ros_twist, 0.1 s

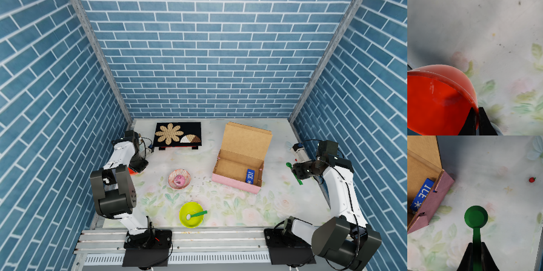R 247 -359 177, 43 11 -90, 24 -97 0, 11. L 301 395 98, 8 13 -99, -53 -84 -15, 5. Camera -135 77 889, 64 -2 -77, -1 -100 1

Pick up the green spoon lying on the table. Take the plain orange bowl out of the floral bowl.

right_twist: {linear: {x: 0.000, y: 0.000, z: 0.000}, angular: {x: 0.04, y: 0.02, z: 0.02}}
right_gripper: {position: 0.000}
left_twist: {linear: {x: 0.000, y: 0.000, z: 0.000}, angular: {x: 0.00, y: 0.00, z: 0.00}}
left_gripper: {position: 0.000}
